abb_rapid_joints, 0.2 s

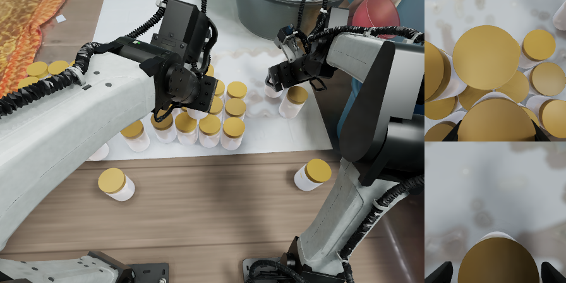R joints -13 120 90 -31 -20 -31, 508 -236 73, 52 23 -82, 41 -91 0, 82. L joints -26 90 71 -37 -3 -4, 374 11 165, 54 -20 -82, -35 -94 0, 54. Camera 50 -3 550, 46 -4 -89, -4 -100 2
T_ROB_R: MoveAbsJ [-12.7,120.4,90.0,-30.6,-19.6,-31.4], vmax, fine, tool0;
T_ROB_R: g_MoveTo 82.3;
T_ROB_L: MoveAbsJ [-25.8,89.7,71.5,-36.5,-3.4,-4.3], vmax, fine, tool0;
T_ROB_L: g_MoveTo 54.4;

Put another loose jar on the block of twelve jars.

T_ROB_R: MoveAbsJ [-12.8,120.4,90.5,-30.7,-19.6,-31.5], vmax, fine, tool0;
T_ROB_R: g_MoveTo 83.0;
T_ROB_L: MoveAbsJ [-25.8,89.7,71.5,-36.5,-3.4,-4.2], vmax, fine, tool0;
T_ROB_L: g_MoveTo 41.9;
